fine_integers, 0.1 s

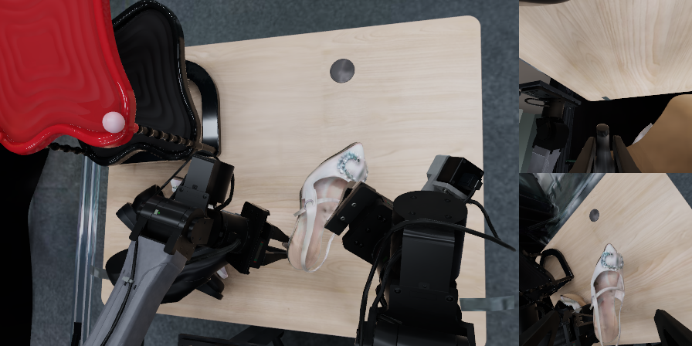R 311 -153 294, 51 26 -82, -46 -72 -52, 92. L 246 10 148, -21 -60 -77, 95 -32 -1, 18. Camera 300 -199 867, 9 34 -94, 3 -94 -34
31109,-15254,29402,-25048,8454,-5793,9200,24612,1002,14764,21411,15432,-7740,1817

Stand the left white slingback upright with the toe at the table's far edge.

31081,-15273,29377,-25069,8450,-5788,9200,26552,-4036,16499,20127,14444,-9005,0
